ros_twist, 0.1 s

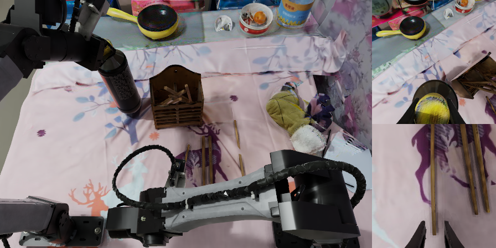R 65 29 46, 41 -9 -91, -17 -99 3, 26. L 362 193 275, 63 -35 -69, -50 -87 -2, 34. Camera -89 -3 733, 48 1 -87, 1 -100 -1

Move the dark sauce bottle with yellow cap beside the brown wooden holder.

right_twist: {linear: {x: 0.000, y: 0.000, z: 0.000}, angular: {x: 0.00, y: 0.00, z: 0.00}}
right_gripper: {position: 0.027}
left_twist: {linear: {x: -0.005, y: 0.001, z: -0.064}, angular: {x: 0.02, y: 0.03, z: 0.01}}
left_gripper: {position: 0.000}
